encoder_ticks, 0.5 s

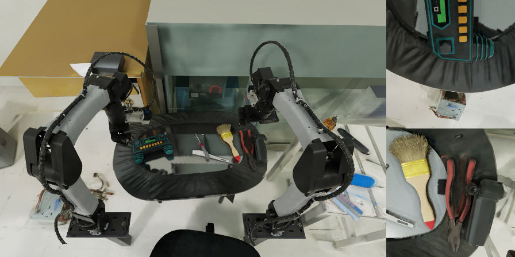R joints 11 93 86 -70 0 4, 332 -244 179, 21 4 -98, 12 -99 -1, 92. L joints -14 97 87 -80 -1 60, 293 238 160, 0 1 -100, -96 -28 0, 93. Camera -163 -11 872, 56 -1 -83, 0 -100 1
2178,3110,3025,1250,2051,2097,92,1886,3152,3036,1135,2042,2726,93

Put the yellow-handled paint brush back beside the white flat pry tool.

2172,3089,3001,1263,2049,2113,93,1886,3152,3036,1135,2042,2726,93
